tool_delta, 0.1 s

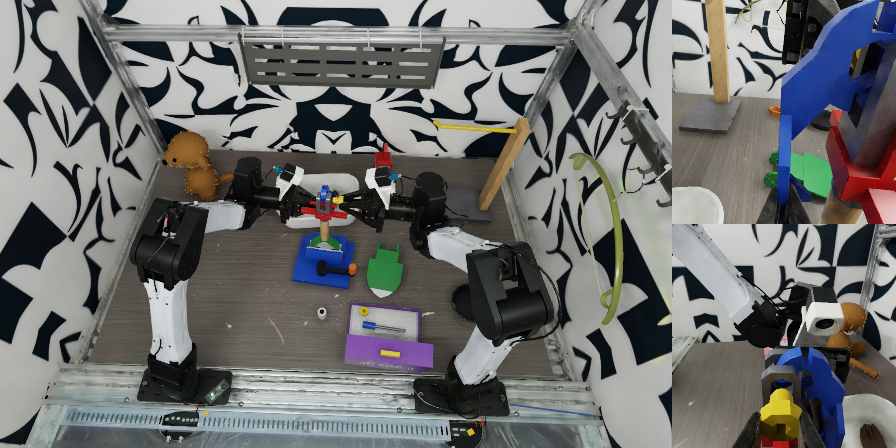R 21 667 516, -99 1 15, 15 0 99, 21. L -38 738 565, 99 5 -12, -12 -6 -99, 5. Camera 925, 0 82 57, 100 0 0

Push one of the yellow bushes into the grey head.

R500500500500500500479 L506509497495502505497
